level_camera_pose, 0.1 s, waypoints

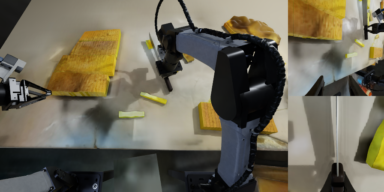R 93 536 376, -5 99 12, 96 2 26, 16. L -318 381 196, 56 74 38, 79 -61 1, 42. Camera 557, -1 89 45, 100 1 0
R523634344495599512596502526016 L420595299556574538579439501042

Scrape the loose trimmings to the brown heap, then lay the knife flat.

R525632344495599515597501526000 L420595299556573538579439501042
